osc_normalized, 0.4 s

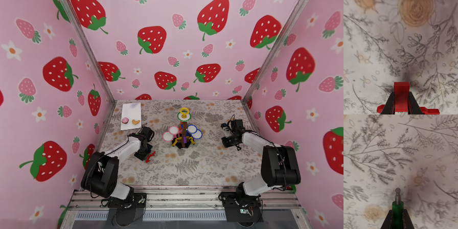R 324 -295 38, 33 8 -94, 28 -96 2, 13. L 238 232 39, 10 2 -99, 86 -51 8, 17. Camera -118 62 886, 63 0 -78, -1 -100 -1

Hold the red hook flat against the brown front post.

[0.005, 0.000, 0.005, -0.004, -0.006, -0.004, 1.00, -0.011, 0.029, -0.024, -0.023, 0.061, 0.021, 1.00]
